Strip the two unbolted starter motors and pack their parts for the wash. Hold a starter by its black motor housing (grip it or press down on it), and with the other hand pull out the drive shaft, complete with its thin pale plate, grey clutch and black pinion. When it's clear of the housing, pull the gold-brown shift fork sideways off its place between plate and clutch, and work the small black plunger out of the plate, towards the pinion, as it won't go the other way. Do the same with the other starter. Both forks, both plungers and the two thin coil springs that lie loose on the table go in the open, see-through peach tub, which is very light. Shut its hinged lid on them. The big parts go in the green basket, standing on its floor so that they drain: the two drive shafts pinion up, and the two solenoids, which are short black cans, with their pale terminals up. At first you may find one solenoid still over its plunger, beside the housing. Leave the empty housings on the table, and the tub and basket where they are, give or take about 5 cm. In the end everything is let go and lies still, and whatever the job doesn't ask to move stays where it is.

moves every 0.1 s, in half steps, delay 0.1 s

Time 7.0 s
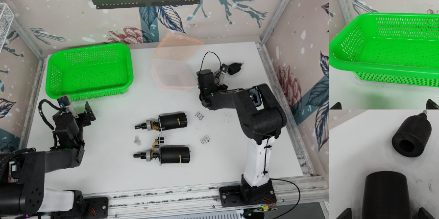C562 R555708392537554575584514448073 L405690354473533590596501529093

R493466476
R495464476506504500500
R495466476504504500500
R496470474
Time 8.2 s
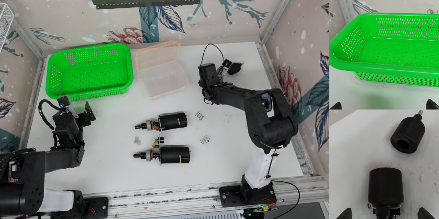C562 R555699390532565569583515447073 L405690354473533590596501529093

R497484486494498506500
R497482488
R498476494
R498474498
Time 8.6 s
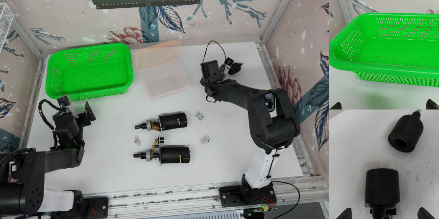C562 R556700388531569566584513447073 L405690354473533590596501529093

R498474500504502504500
R500480502
R500488502
R500494502
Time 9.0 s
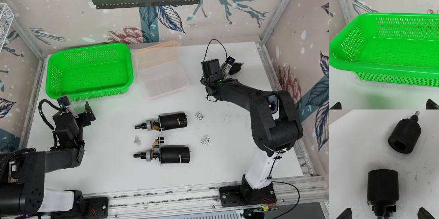C562 R555697388530568567583516447073 L405690354473533590596501529093

hold
hold
R503506516502500500508 L476500495500492500500
R504514528502498500508 L453500489500486500500
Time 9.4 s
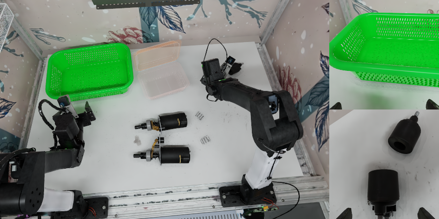C562 R555697388530568567583516447076 L405690354473533590596501529093

R508526537502498498505 L437500484500480500500
R510542537 L439500484500482500500
R512556531 L451500485500484500500
R509552523496496496500 L465500488500488500500
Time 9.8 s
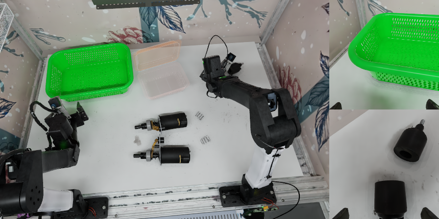C562 R556698393529567568583518447080 L395689352463533587592501539093

R507544522 L473500490500492500500
R507538524 L476500493500492500500
R507538524 L478500493500494500500
R507540520 L484500495500494500500
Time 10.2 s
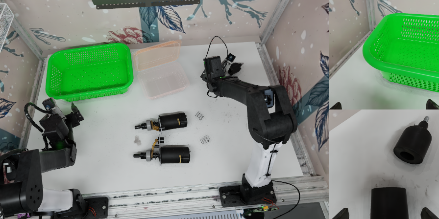C562 R558700396529567568583518447080 L391689351459533585590501543093

R505538516 L486500495
R505538514 L492500498
R507540514 L492500498
R507540514 L496502498
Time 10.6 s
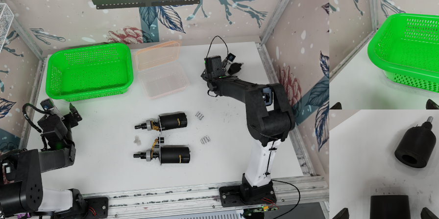C562 R558702397529567569583518447080 L390689350458533585590501544093

R505538510
R502532508
R500528506
R500528506
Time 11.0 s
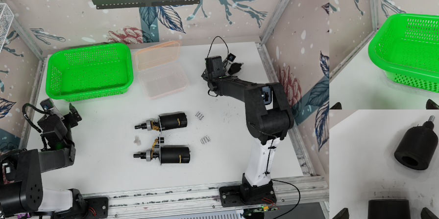C562 R559703398529567569583518447080 L389689350458533584590501544093

R502530504
R502530504
R502526502
R502516500
R502504500
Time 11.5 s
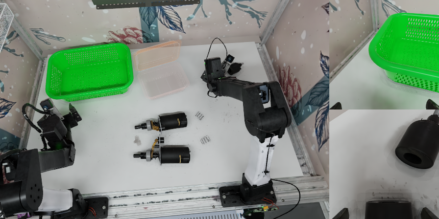C562 R559707398529568568584516448080 L389690350458533584590501545093

hold
hold
hold
R500504498
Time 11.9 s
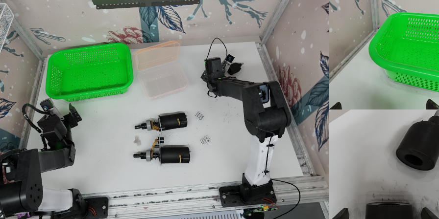C562 R559706399529567568584516448080 L389690350458533584590501545093

R500504496
R500502496
R500504498
R500504498
R500504498
R500502498
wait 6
R500502498498502500460
R500502498498502500460
R500502498498502500460
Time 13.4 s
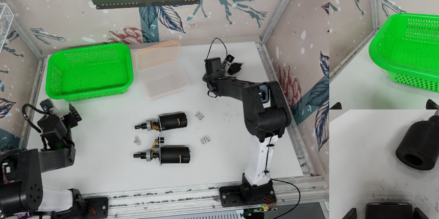C562 R559706399529567568584516448050 L389690350458533584590501545093

R500500500500500502460
R500500500500500502460
R500500500500500500460
hold
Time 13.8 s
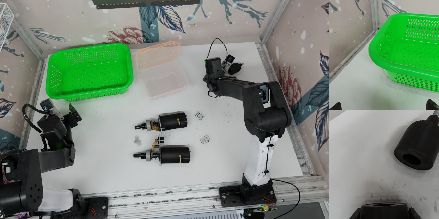C562 R559706399529567568584516448050 L389690350458533584590501545093

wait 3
R500476494
R501452490
R493414488500496502490
R485374485500494502490
R459348484506484502490
R460354502518488503490
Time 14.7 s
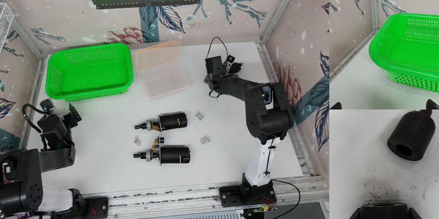C562 R559704393529575559585509448050 L389690350458533584590501545093

R436340506526480504490
R451364515528484504490
R445368509528480504490
R440366502528478506490
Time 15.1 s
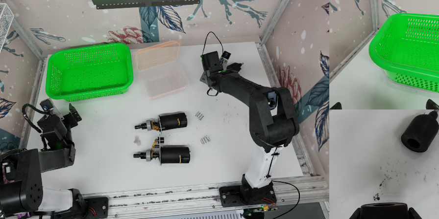C562 R551696389522576561589509456050 L389690350458533584590501545093

R428360496530474506490
R442370503530478506490
R463384512530486506490
R450380501528480506490
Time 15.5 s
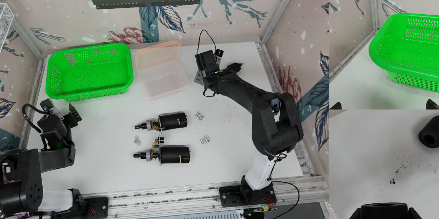C562 R542689386514576564594511467050 L389690350458533584590501545093

R423366483528470506490
R430366490528474508490
R422358491531472512490
R428362496529474512490
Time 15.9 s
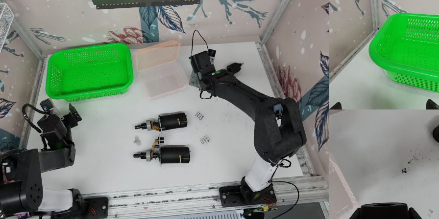C562 R533684380506577564597510479050 L389690350458533584590501545093

R426362494529472510490
R440368502529478510490
R428372498531476514490
R422378495531474514490
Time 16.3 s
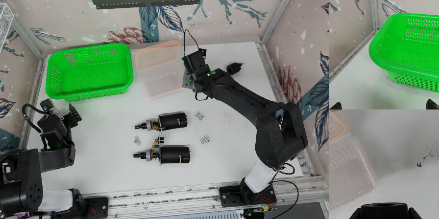C562 R525680377499578563599510490050 L389690350458533584590501545093

R413380489529470516490
R428382498529476516490
R426388498531474518490
R424398496531474518490
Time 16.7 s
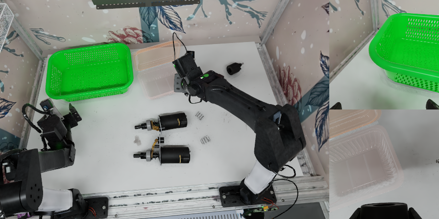C562 R515679372491578561599510502050 L389690350458533584590501545093

R411404487531468518490
R420406491531472520490
R417410489531472522490
R417416489531472522490
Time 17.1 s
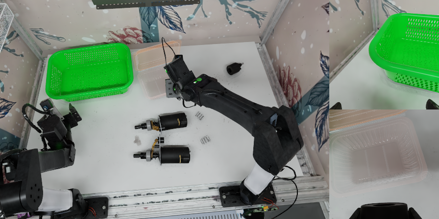C562 R505678366481579559598510517050 L389690350458533584590501545093

R407422484529468522490
R417422489529472522490
R415426489527472524490
R411434489527472524490
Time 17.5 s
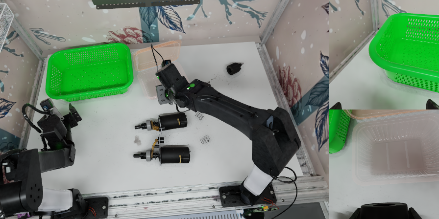C562 R496678361473578556595512529050 L389690350458533584590501545093

R401440482525468522490
R413442489523472521490
R409448489521470521490
R404448490521470523490
